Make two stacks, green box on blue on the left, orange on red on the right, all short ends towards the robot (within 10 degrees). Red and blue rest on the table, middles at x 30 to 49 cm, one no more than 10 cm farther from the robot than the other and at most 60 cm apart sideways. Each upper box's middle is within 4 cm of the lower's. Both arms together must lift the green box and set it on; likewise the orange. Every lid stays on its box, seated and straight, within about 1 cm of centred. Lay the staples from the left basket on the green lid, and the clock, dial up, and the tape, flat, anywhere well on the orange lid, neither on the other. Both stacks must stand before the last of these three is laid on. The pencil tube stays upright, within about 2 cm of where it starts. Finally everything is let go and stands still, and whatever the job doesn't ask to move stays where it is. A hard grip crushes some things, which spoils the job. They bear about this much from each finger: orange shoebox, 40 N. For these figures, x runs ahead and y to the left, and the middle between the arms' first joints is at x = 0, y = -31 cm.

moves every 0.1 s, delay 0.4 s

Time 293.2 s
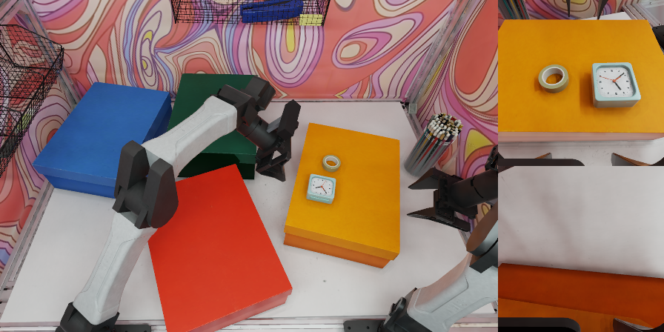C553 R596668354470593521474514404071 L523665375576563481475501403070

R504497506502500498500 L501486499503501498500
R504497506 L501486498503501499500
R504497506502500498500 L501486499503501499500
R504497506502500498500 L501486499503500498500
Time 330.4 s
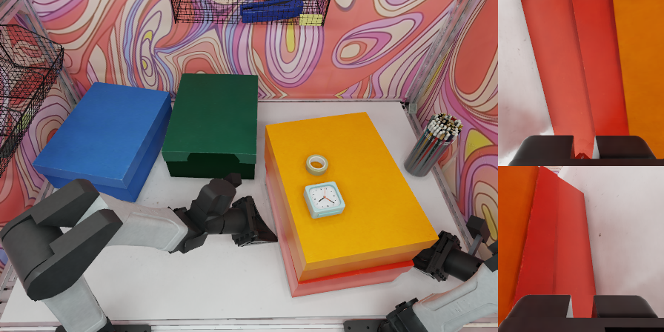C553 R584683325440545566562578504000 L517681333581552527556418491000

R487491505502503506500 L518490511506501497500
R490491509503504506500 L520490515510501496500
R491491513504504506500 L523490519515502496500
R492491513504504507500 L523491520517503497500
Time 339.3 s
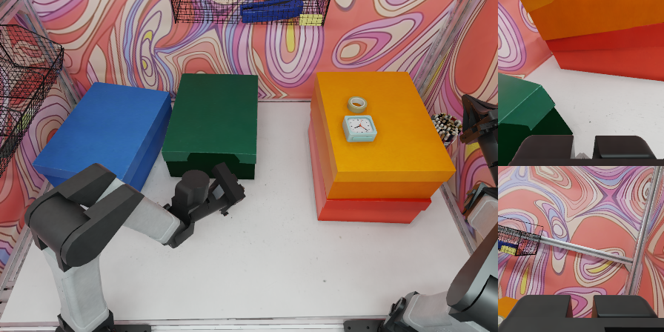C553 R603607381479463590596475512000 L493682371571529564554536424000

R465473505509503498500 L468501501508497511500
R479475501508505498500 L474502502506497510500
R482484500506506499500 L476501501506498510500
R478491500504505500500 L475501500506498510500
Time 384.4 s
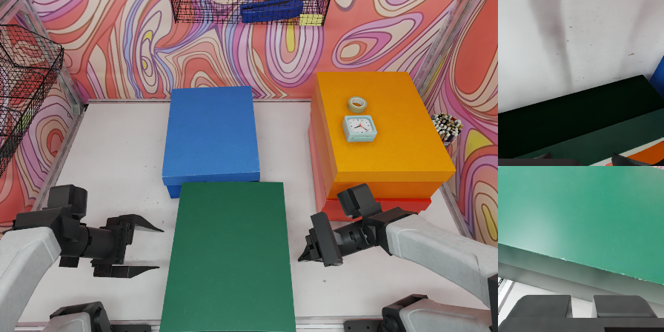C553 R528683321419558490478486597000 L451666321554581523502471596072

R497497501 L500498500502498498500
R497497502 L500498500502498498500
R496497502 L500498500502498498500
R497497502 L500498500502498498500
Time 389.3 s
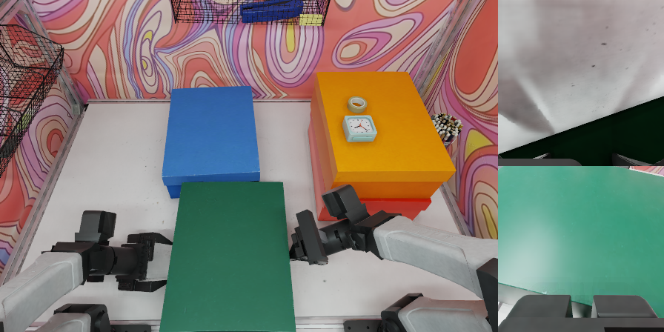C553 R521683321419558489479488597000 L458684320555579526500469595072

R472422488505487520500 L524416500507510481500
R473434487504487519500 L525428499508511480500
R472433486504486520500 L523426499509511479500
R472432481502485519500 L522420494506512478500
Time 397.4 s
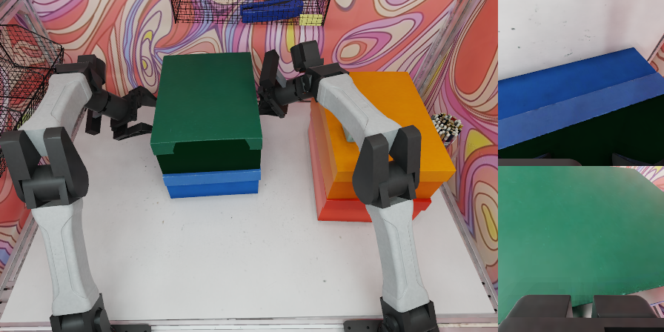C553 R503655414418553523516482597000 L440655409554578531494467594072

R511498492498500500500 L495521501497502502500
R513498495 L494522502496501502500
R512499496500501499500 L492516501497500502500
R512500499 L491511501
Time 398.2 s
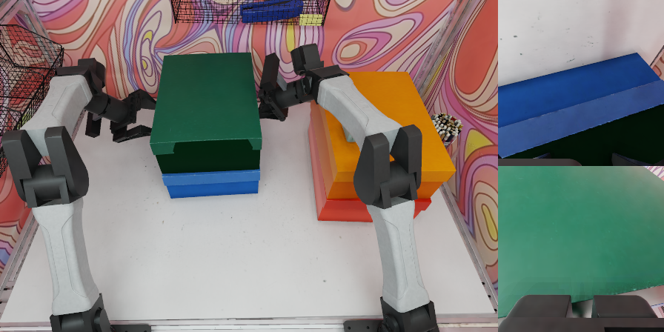C553 R503657412418554520514486598000 L438657409555578529493469595072

R511502502 L497504503
R510502502 L499504503
R510502501 L500504503
R510502501 L500504503
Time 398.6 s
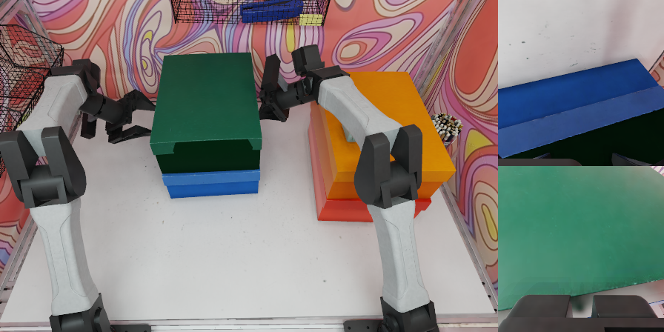C553 R504657412418554520515486598000 L436657408554579529491471595072

R510502501 L500504503
R510502501 L500504503
R510502501 L500504502
R509502501 L500505501
R506502499 L500504501
R502500498 L501504501
R500500497 L501504501
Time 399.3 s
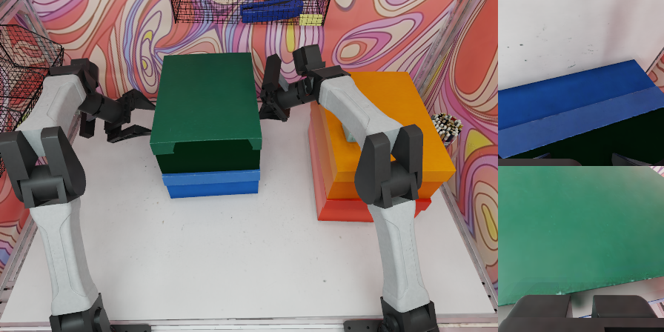C553 R506658413419554521515485598000 L435657409554579530492470595072

R500499497 L501504501
R500499497 L500504501
R500498498 L500504501
R500496498 L501503500
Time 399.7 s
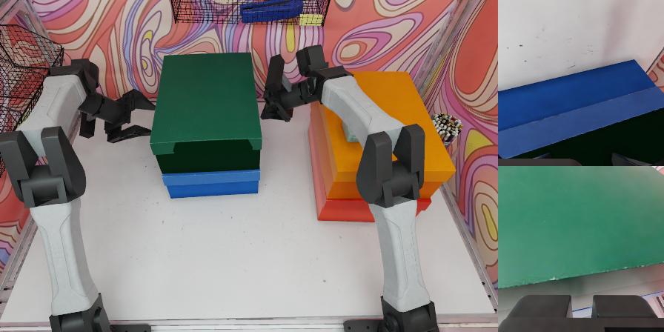C553 R507658413419555521515485598000 L435657409554579530492470595072

R500496498
R500496498
R500496499
R500496499
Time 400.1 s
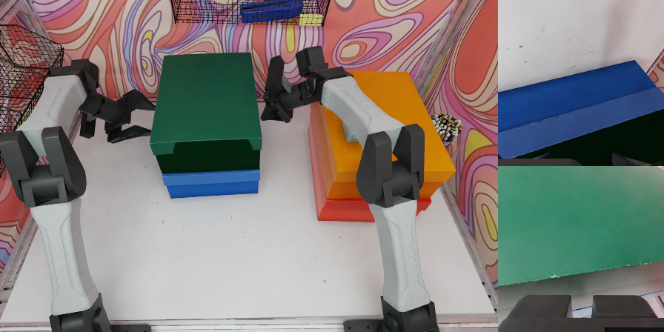C553 R507659413419555521515485598000 L435658409554579529492470595072

R500496499
R500496498
R500496499
R500496498
R500495499
R501492497500501499500 L500498498502499503500
R503489496501503499500 L500495496503498506500
R505484490502506498500 L498496491507496512500
R506478484503508497500 L497490485511493516500
R509473474504512497500 L495486484516494517500
R513471469505516497500 L492488486518496516500
R508478473502513498500 L492494488512497511500
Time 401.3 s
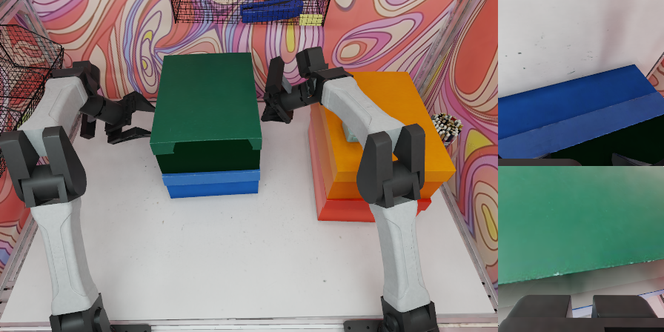C553 R508659411420556522517485597000 L434663408548581533493466594072

R505485471502514498500 L492503488509501506495
R504492468503517497500 L493506490510505503495
R505498464501517496500 L495502490511507501500
R503495463504519497500 L495496486512510499488
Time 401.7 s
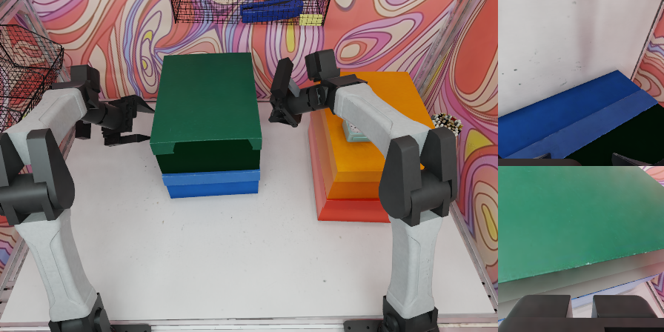C553 R513650403424555536528478593000 L432661407535580548497450586072

R503494463507521498500 L496492484514512497486
R504498469504519498500 L499489484513511497495
R504505472505519499500 L502490480513512496489
R505511475507521500500 L504491477513514496483
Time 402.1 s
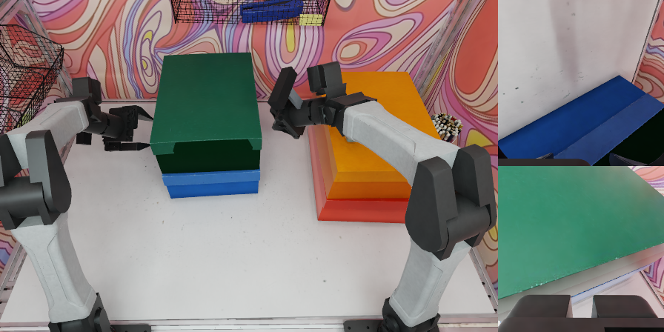C553 R513649393431554547538472588000 L431667406536578552503444583058

R506526473506521501500 L504494471515514496480
R506533477506520502500 L504498467516514497489
R508541485504518501500 L505499465514513498480
R508547490501515501500 L507499467513511500495
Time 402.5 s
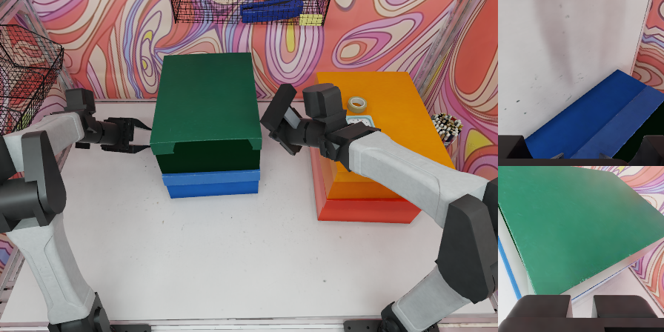C553 R513648382439549562550463578000 L430670403544571555510435576032

R506546494501513501500 L507498470513509501495
R502551498501509502500 L508500469513508501500
R499559499500507503500 L508503467513508501500
R499553498498504502500 L507502471510507501500
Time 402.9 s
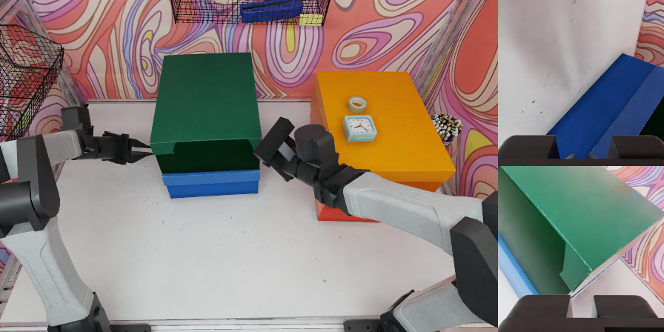C553 R513658376447540575562458566000 L431675395552563557517426566003

R498548499497502502500 L507501473508506500490
R496538502499501504500 L507497478509505500490
R496534503499500505500 L507495480509504500500
R498536500497500503500 L506495482507503500500
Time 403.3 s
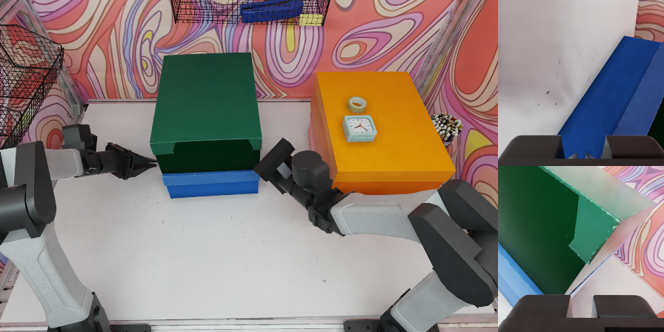C553 R513670378450532581569458559000 L434680387555558559523421556010

R498531499496499502500 L505494485506503499500
R498524499497499503500 L505494487505503499500
R498519500499498503500 L504495488505503499500
R498518500499498503500 L504497489504502498500
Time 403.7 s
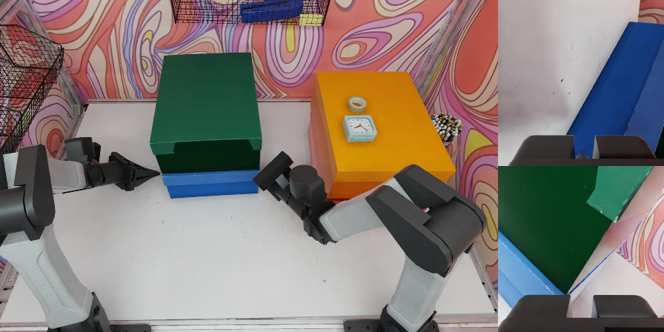C553 R511677380449525582571459557000 L436683382557555561526418551000

R499520499499498502500 L504499489503502498500
R498519499499498503500 L504502488502502498500
R498519499499498502500 L504505487501502498500
R499518498497498501500 L504504488
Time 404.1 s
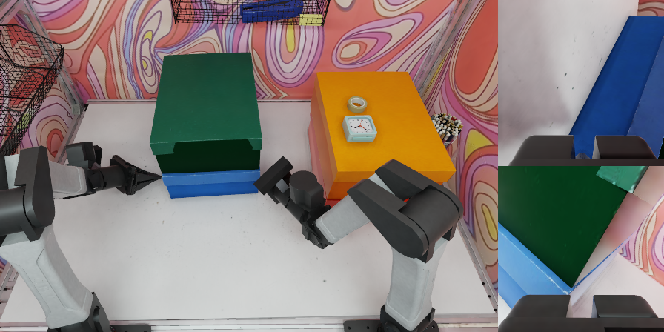C553 R510680381447520582572460556000 L436683381558553562527416547000

R500516497496499500500 L503504488
R500513497497499500500 L503503489
R500512497497500500500 L503504489
R500513497497500500500 L502503490
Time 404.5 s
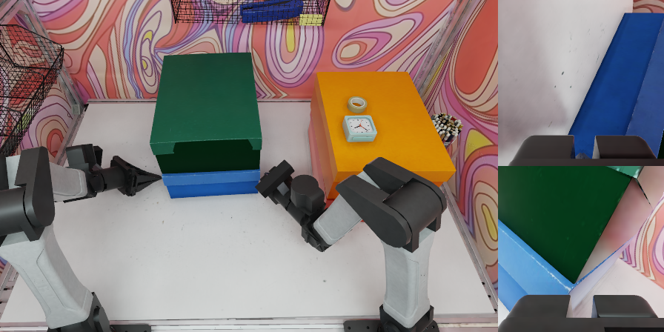C553 R510682382445517582572460557000 L437684380559552562528415545000

R501513497497500500500 L502503490
R501513497496500500500 L502503490
R501514497496500500500 L502503490
R501514497496500500500 L502503490
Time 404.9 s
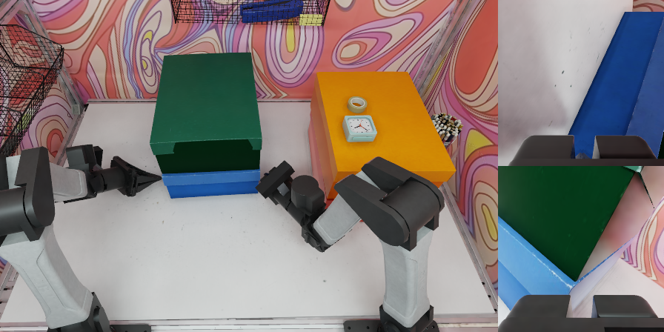C553 R510681382445516582572460557000 L437684380559551562528415544000

R501514497496500500500 L502502492
R501514497496500500500 L500500495
R501514497496500500500 L499499498
R501511497497500500500 L499498500
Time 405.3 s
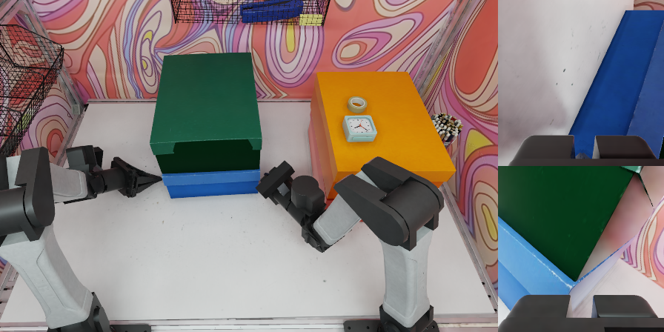C553 R510681382445516582572460557000 L437684379560552561527415545000

R500506499 L499498500
L499498500
L499498500
L499498500
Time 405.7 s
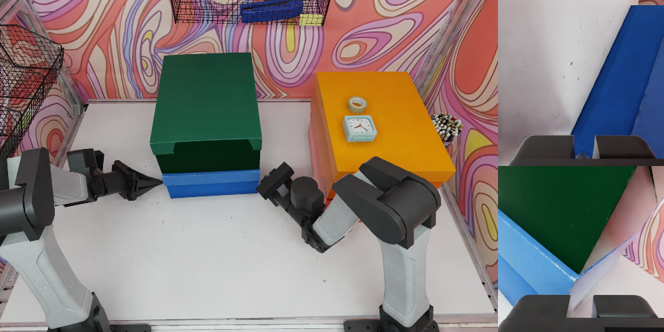C553 R510684381445519581572462558000 L438685378561551561527415545000

L499498500
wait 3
L500498500
L500498500
R499498501 L500498500
L500498501
L500497501
R494497502 L502495503
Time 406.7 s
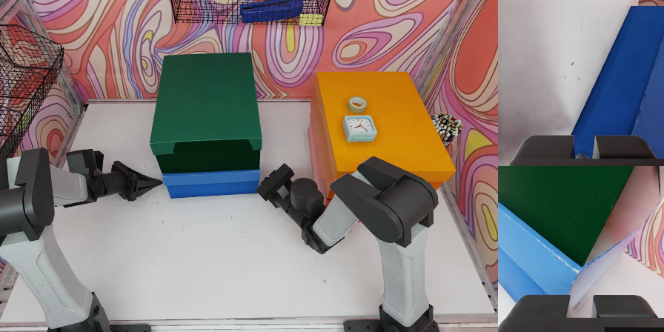C553 R510685381445519581572462558000 L438685377561551561526415546000

R489495503 L505493505501498500500
R481494500501499501500 L513491504501499500500
R475493499501498501500 L520491502500500499500
R465493491500492503500 L526490496499504497500
R461492486500488504500 L528489492499507494500
R462488480500485504500 L525488489499508493500
R456484472501481505500 L529487484499510492500
R457482464502478503500 L526486478500510492500
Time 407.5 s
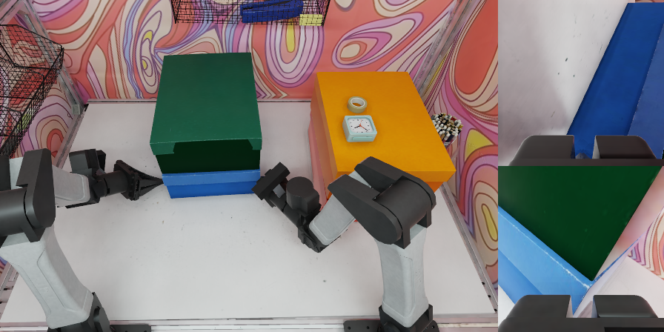C553 R505684380443518580571463559000 L442684377562550560526414544000

R458481457503475501500 L523486472500510492500
R459482450503473500500 L522486467500511491500
R459482447503472499500 L521486467501511491500
R460483447504472499500 L521487466501511492500
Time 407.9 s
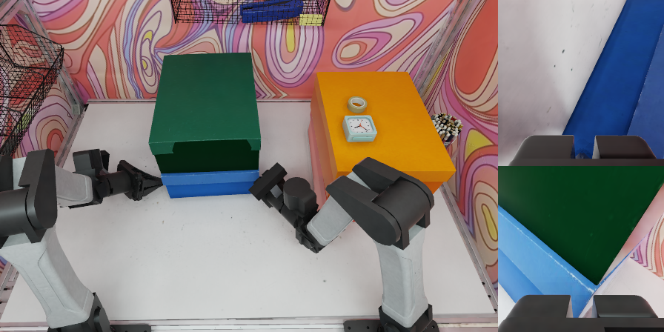C553 R505684380443518580571463559000 L442684377561550561526414545000

R461482447504472499500 L521487466501511492500
R462482448504472499500 L521487466502511492500
R463482449504472500500 L521487468502511492500
R463482456504474502500 L521487473501511492500
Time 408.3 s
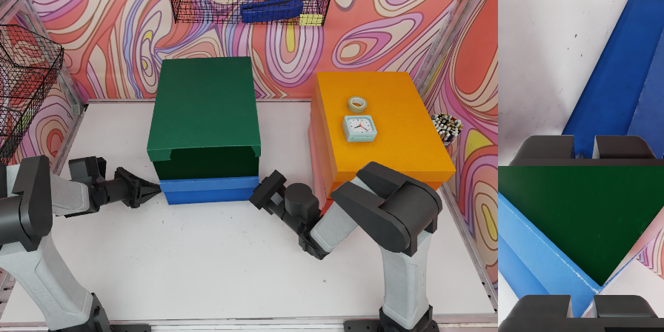C553 R505684373439521576565458564000 L441684370562550561524414546000

R464482459503475502500 L521488476501511492500
R464483460503476503500 L521488476501511492500
R464482460503476503500 L521488476500510492500
R465483461503476504500 L521488476500510492500
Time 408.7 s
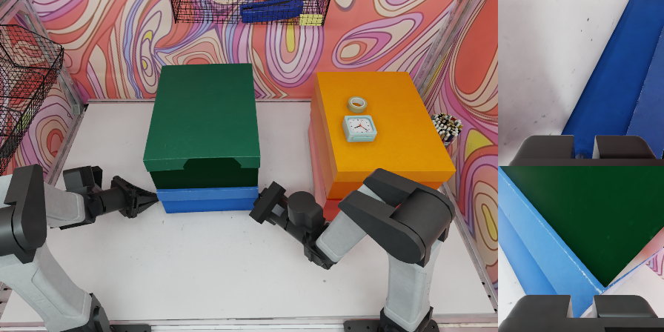C553 R504684365434524571556454569000 L441684363562549561524414545000

R465482464502477504500 L521488479500510492500
R465483464502477504500 L521488480500510491500
R465482463502477504500 L521488479500510491500
R466483462502477504500 L520488478499510491500
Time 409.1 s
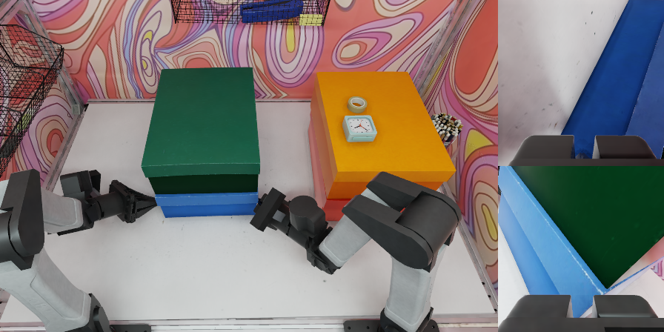C553 R504684362431525568552452570000 L441684361562549561524414545000

R466482465502478505500 L521488480500511491500
R466483468502479505500 L521488483500511492500
R466483470502480506500 L521488485500511492500
R466483470502480506500 L521488485500510491500
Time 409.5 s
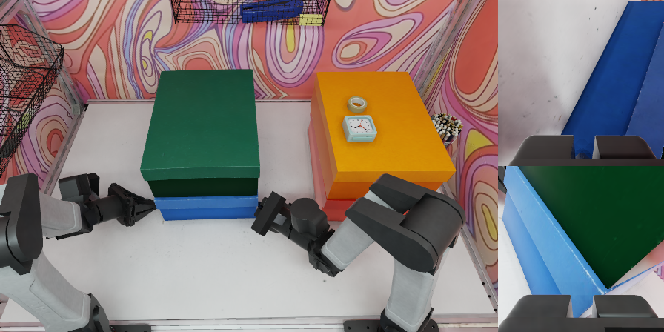C553 R504684360430526566549451572000 L441684358562550561524414545000

R467483471501480506500 L521488486500510491500
R466483471501480506500 L521488486500510491500
R466483471501480506500 L521488486500510491500
R466483471501480506500 L521488486500510491500
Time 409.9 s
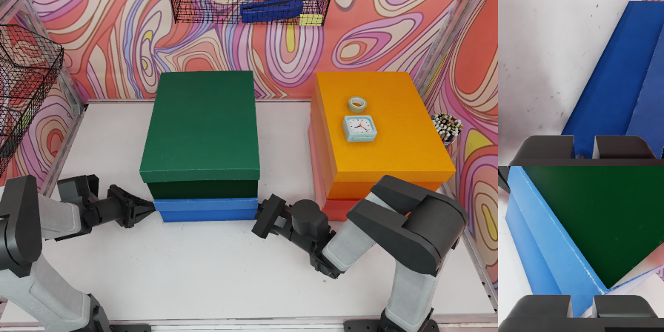C553 R504684359429526565548450572000 L441684358562550561524414545000

R473484476502484505500 L518490489500509493500
R480485481503487504500 L516493491500508495500
R492488489503492502500 L506495499501505498500
R505491497504498500500 L496496507502501502500
R508492499504500499500 L493497510502500503500
R516492500503501499500 L484500509501500502500
R525491503504502499500 L475502509500499502500
R523492502503501498500 L477488510502501510500
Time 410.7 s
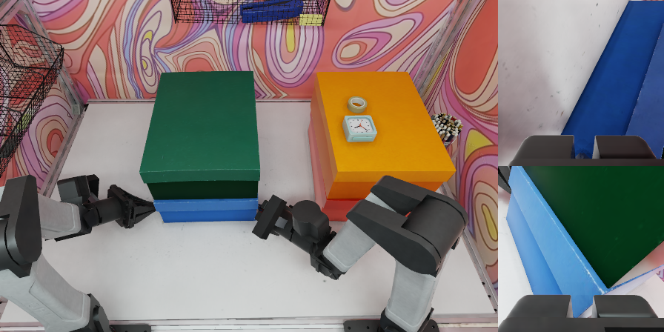C553 R504684358428525565548450572000 L441684358562550560525414545000

R515494498501499497500 L486473510505504518500
R508493495500498497500 L489457514509506526500
R507492495501498497500 L486449519511507530500
R505491496 L489464517509505524500
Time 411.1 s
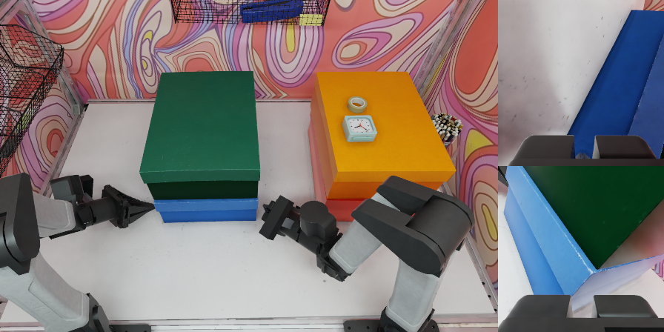C553 R511684359431526567549449571000 L436684357561553559524417550000

R506491497502500498500 L490468514508505524500
R506492497501501497500 L492467508503505524500
R506492498501502497500 L494467509504505521500
R502488499503501498500 L492458515509506522500
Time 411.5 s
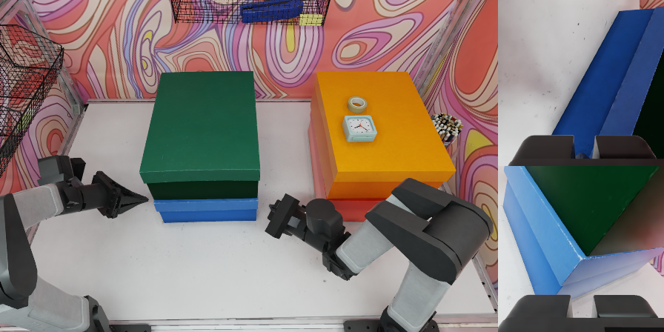C553 R513683358430529566547450572000 L434671359553562558544422544000

R499484498503501498500 L494456512507506523500
R497483499503501499500 L496460510506506521500
R496479501504502500500 L495455512508505522514
R494478500504502500500 L495454509507505523506
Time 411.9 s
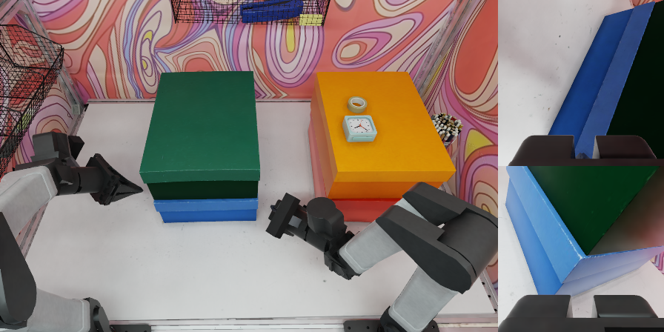C553 R514683357431533565546451574000 L433661359544572553561433541000

R493478501504502500500 L496457508506504521500
R492475501504502501500 L493453508509502522500
R493474500503503500500 L491452505509500523508
R493475499503503501500 L491455503509499521508
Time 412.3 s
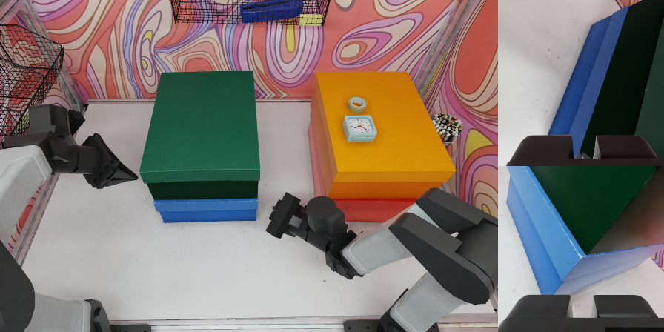C553 R514683356433536565545450574000 L433649360534578552575444535005

R493473497503503501500 L486453502510496521514
R494473495502503500500 L481452500511493522511
R495474496503503501500 L483459500510493518505
R495471497504503502500 L477459500511491518511
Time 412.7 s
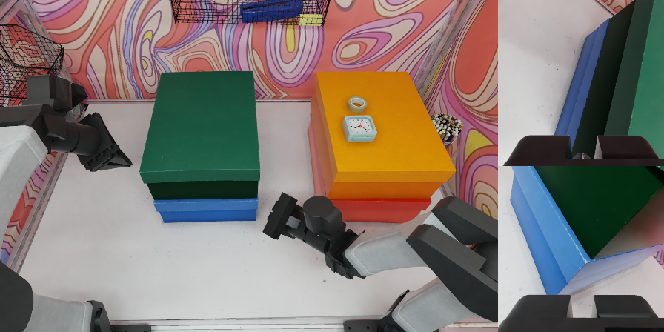C553 R514681354435539565545450574000 L432639361522580556585456530006

R496472496502503501500 L472459499510489518511
R496474495502502501500 L473462499509490516506
R496471496503502503500 L469461501508491517509
R498472495503501502500 L466461501506491517510
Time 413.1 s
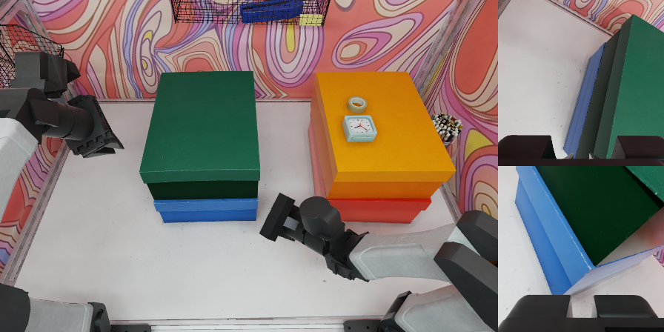C553 R514678351437542565544450575000 L428628361506578563589468532023

R499473494502501502500 L463462503505491518505
R499472494502501502500 L460464504504491517504
R498472495503501503500 L462471502502492516505
R498473496503501503500 L467474501502493515500
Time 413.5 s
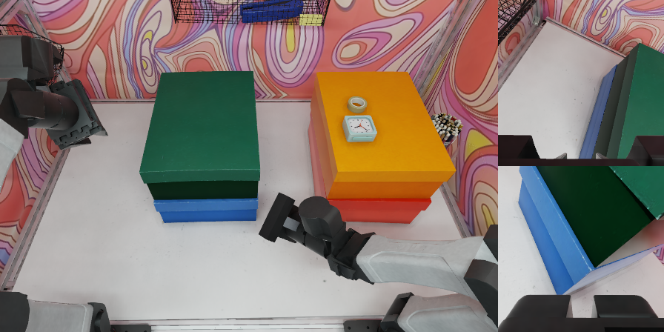C553 R515675348439546564543451576000 L420618361489573568590479537042

R497476497503501503500 L473476500501495513500
R497478498503501503500 L478479499501496511500
R497482498502500502500 L481483500501496509500
R498486498 L484485500501496507500
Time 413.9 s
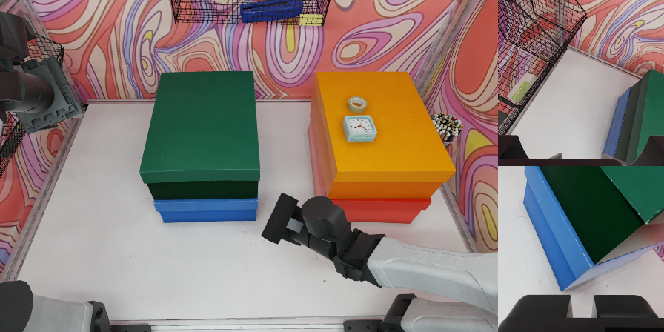C553 R517672345439548564543452577000 L410608362474566570590489543046

R498487498501500501500 L486487500501497506500
R498488497 L488488500501497506500
R498489497501500501500 L489488499502497505500
R497488498 L489487500502497505500
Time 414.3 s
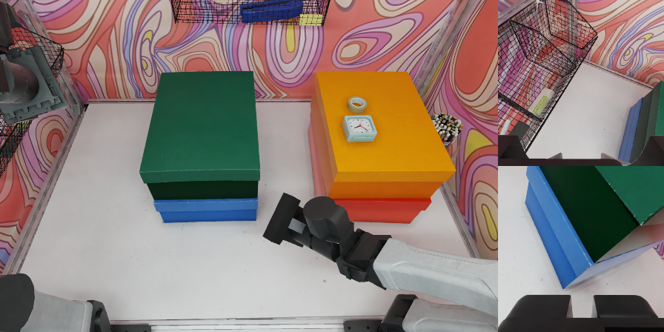C553 R517671343440549563543453577000 L405603362467563571589496545046

R497489497501499501500 L489486500503497505500
R497489498 L491486501503497504500
R496487499 L493489501502498503500
R495485500503499503500 L495490501502498503500
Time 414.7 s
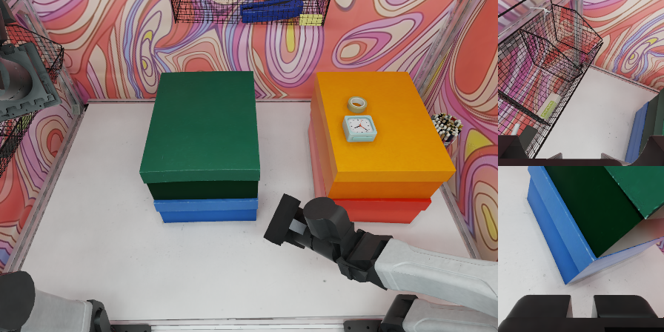C553 R518673342441551562542454578000 L402602362464561570588498547046

R495485500503499503500 L496491501502498503500
R495486500503499503500 L496492502502498502500
R495486500502499503500 L497492502502499502500
R495487500502500502500 L497492502
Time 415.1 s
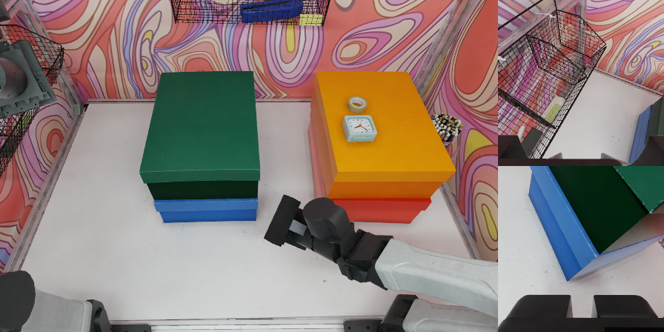C553 R519673342442553562542455579000 L401600362462560571588499547046

R495486500503500502500 L497493502
R495486501503500503500 L497493501
R495486500503499503500 L497493501
R495486500503499503500 L497494501
R495486501503499502500 L497493501
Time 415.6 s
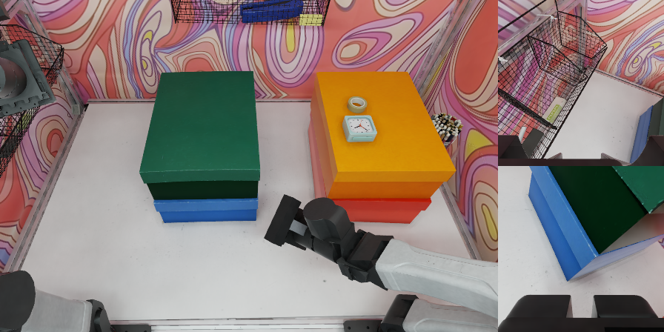C553 R519673342442553562542455579000 L401600362462559571588500548046

R495486501503499502500 L498493501
R495486501503499502500 L498494501
R495486501503499503500 L498493501
R495486501503499503500 L498494501
R495487501503499502500 L498493501
R495488501502499502500 L498493501
R495488501502499502500 L498493501
R495488501502499502500 L498494501
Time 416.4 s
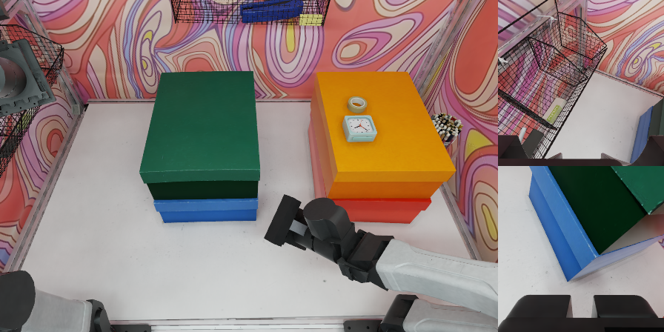C553 R519673342441552562542455579000 L401600362462559571588500548046

R496489501 L498493501
R496490500 L498494501
R496490500 L498494501
R496490500 L498494501
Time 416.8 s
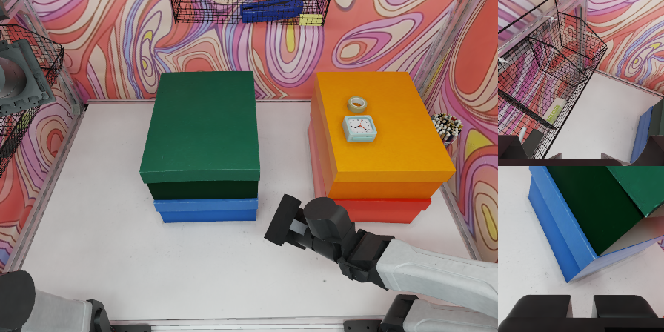C553 R519672342441552562542455579000 L401600362462559571588500548046

R496490501 L498494501
R496490500 L498494501
R496491500 L498494501
R497492500 L499497501
R497493500
R497493500
R497492500
R497492500 L498502508498502500500
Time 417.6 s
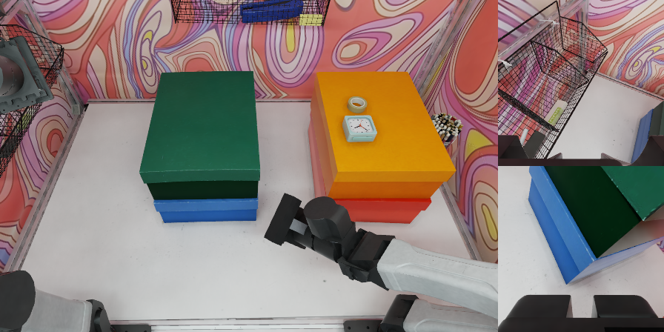C553 R518672342441552562542455578000 L400598362461558572588500548046

R497492500 L496503514498505499500
R497493501 L488506522496508498500
R497493500 L483508527495511497500
R497494500 L481507531495515496500
R498495500 L483509532495517496500
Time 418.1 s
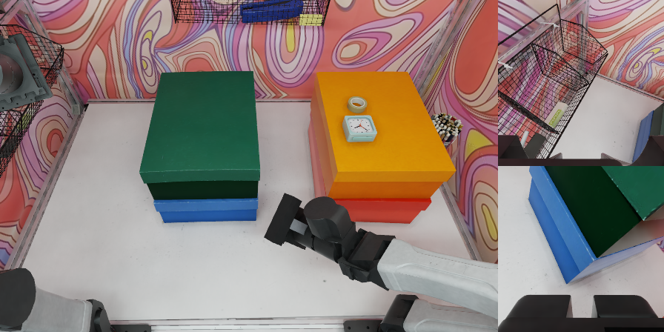C553 R519671342441552562542455578000 L399598364460558571588501548046

R498495501 L484510531495519496500
R498495500 L485511530496520497500
R498495500 L485513529497521497500
R498495501 L485516527498521497500
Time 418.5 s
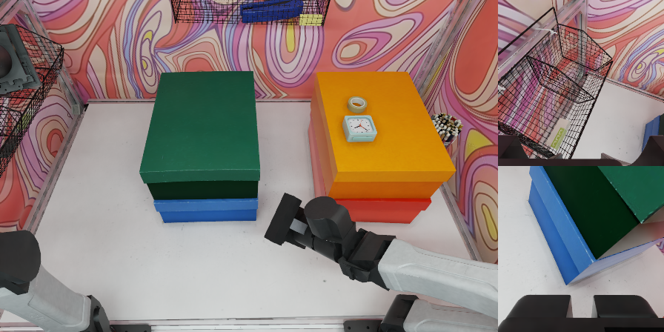C553 R518671342440551562542455578000 L389600374466561571591501542046

R498496500 L485521523498521496500
R498496500 L485526519497520496500
R498496500 L493520511498516496500
R498496500 L497520506497514497500
